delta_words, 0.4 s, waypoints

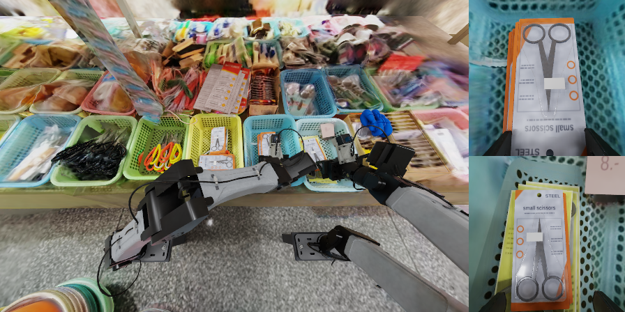R 360 491 229, -4 75 66, 98 -10 17, 75. L 147 519 258, 8 68 72, 100 -9 -2, 64. Camera 575, -1 89 46, 100 1 0

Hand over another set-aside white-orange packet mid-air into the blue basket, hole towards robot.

R right 0 tipaway 0 close 1 L left 8 down 7 away 1 tipaway 1 ccw 1 tipleft 2 close 7
